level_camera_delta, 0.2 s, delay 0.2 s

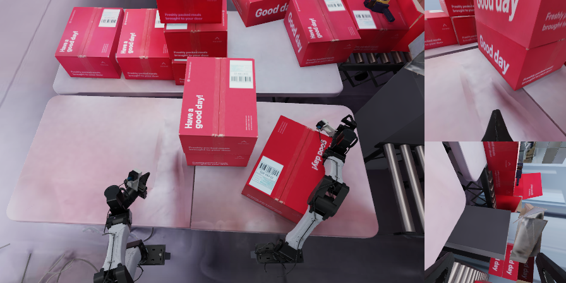R 643 1055 588, 49 23 84, 10 -97 21, 94. L -276 1058 331, 47 28 84, 87 -1 -49, 0. Camera 1248, 1 91 42, 100 -1 0

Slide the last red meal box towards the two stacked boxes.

R509495469496509502500 L500500500500500500500
